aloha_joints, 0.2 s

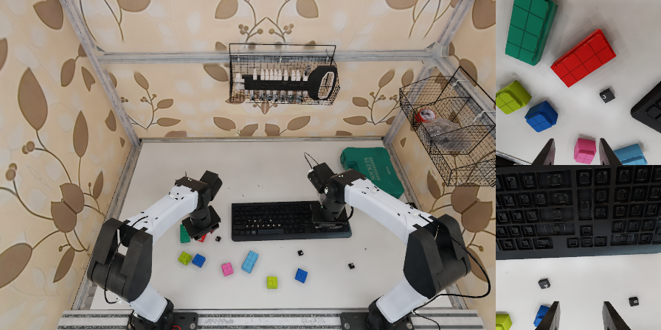R joints 26 95 71 -64 1 27, 272 -180 106, 4 1 -100, -2 -100 -1, 35. L joints -23 93 65 -64 0 -57, 249 200 89, -3 1 -100, 56 -83 -2, 36. Camera -123 52 905, 63 1 -78, 0 -100 -1
[-0.397, 1.616, 1.132, -1.111, 0.002, -0.996, 0.38, 0.445, 1.654, 1.247, -1.124, 0.024, 0.472, 0.38]

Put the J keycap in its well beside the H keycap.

[-0.433, 1.678, 1.163, -1.067, 0.004, -1.225, 0.38, 0.343, 1.543, 1.123, -1.140, 0.008, 0.343, 0.38]
